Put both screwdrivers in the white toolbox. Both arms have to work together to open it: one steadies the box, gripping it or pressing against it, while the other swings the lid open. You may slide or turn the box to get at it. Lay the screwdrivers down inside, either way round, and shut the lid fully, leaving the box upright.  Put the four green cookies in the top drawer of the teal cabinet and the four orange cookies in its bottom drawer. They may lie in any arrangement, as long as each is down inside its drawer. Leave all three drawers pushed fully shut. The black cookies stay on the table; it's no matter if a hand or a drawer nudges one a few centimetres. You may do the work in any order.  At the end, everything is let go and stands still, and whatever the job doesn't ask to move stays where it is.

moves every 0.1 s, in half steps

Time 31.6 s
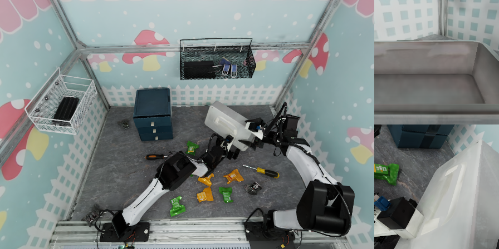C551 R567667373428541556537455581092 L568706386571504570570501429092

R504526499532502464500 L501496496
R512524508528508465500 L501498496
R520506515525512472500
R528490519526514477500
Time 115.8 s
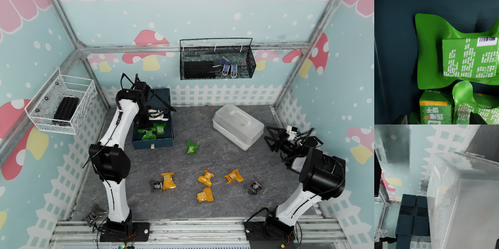C551 R604685385443509581521598503090 L456671388508597525511524404051

L521368488543492490500
L538372491545484485500
L580400498541472477500
L608432503532462470500
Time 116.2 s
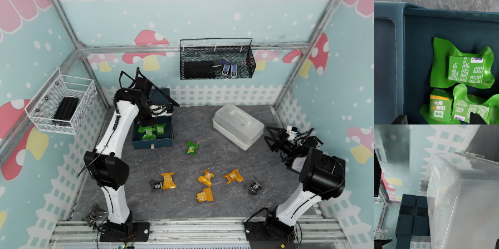C551 R604685385443509581521598503090 L465662386513592536519533408051

L625452510525452466500
L625452516527444462500
L631464522523430459500
L641486524518420455500
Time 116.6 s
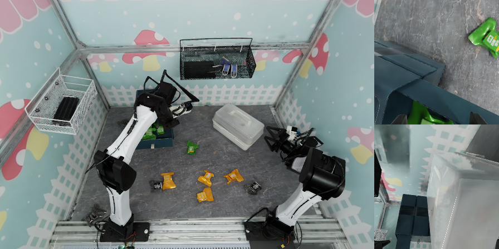C551 R604685385443509581521598503090 L488663384519589542543530415051

L630526520504412461500
L613546515496406465500
L572562510485406474500
L544566506481408481500
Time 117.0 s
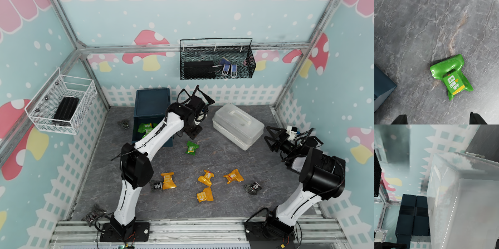C551 R604685385443509581521598503090 L509681382513593534574513435051

L516574497472416489500
L500586485464422495500
L496574480467438498500
L496556480471450497500
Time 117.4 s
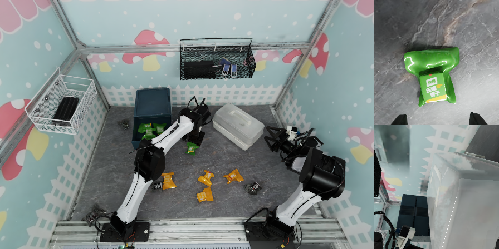C551 R604685385443509581521598503090 L510702378503599513593502463051

L497510491489468496500
L498474506501480496500
L499454516512488495500
L498452520514494496500
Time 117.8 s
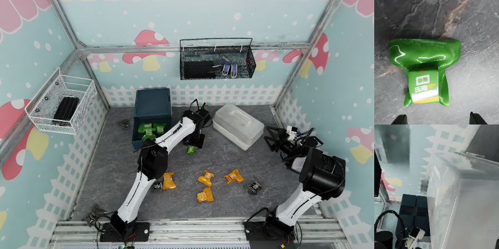C551 R604685385443509581521598503090 L511706376503600506596499473051

L495458517513496500500
L492458518515498500500
L493462517513498500500
L491470514510500501500
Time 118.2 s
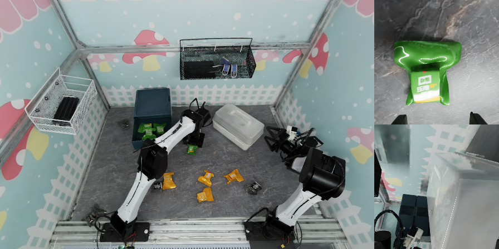C551 R604685385443509581521598503090 L511705377503600508597500474051

L494472511511500499500
L498472508509500499500
L501476504507502498500
L500486500
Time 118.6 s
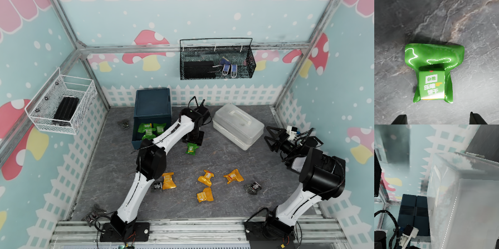C551 R604685385443509581521598503090 L510701378502599512597501475051

hold
L501504498
L501504496
L501504496
L501504496
L501504496
L501504498
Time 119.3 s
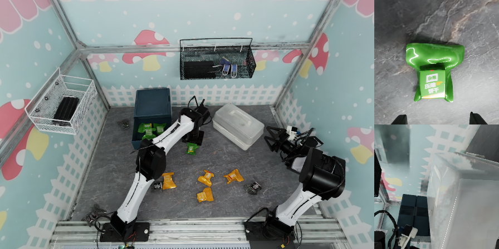C551 R604685385443509581521598503090 L510701378502599512597501475051

hold
hold
hold
L501528509500496500518
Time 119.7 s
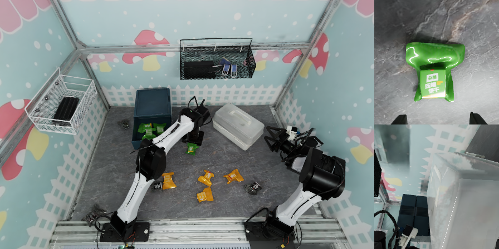C551 R604685385443509581521598503090 L510702378502599512597501474055

L500554519500492500518
L501574523500490500510
L500584527501488498500
L500590527501488498500
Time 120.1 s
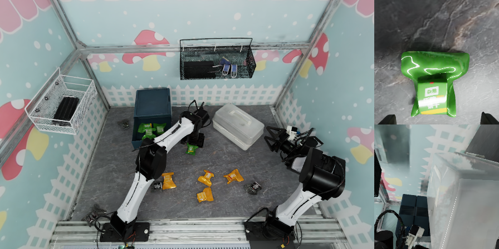C551 R604685385443509581521598503090 L510708379503599512597501475069

L499594523500490500500
L503574518498492499500
L504558514497494501500
L501544509497494501500
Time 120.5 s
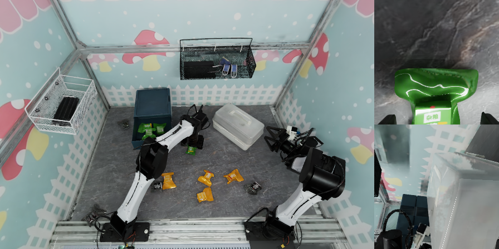C551 R604685385443509581521598503090 L510714381503599513597500476069

L498538506497494503500
L496538505495494503500
L495538503495494503500
L495534503495494503500
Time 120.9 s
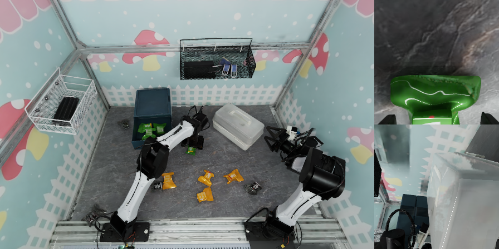C551 R604685385443509581521598503090 L510717382503599513597500478069

L497522503
L497508501
hold
L502496501
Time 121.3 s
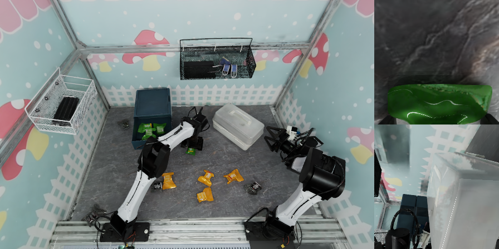C551 R604685385443509581521598503090 L509719382502599512598501479069

L502496501
L502496501
L502496501
L502496501
L502496501
L502496501
L502496501
hold
L500496500500500500460
L500498500500500500460
L501498498500500500460
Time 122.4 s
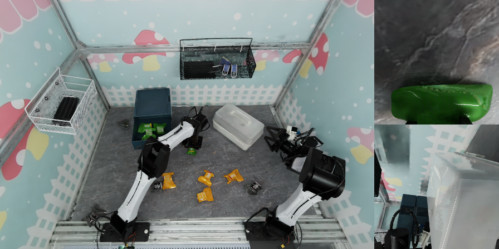C551 R604685385443509581521598503090 L510719382502599512598500480031

L499500497500500500470
L499500497499500502471
L499500497499500502471
L499500497500500500471
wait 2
L497464495
L498426493
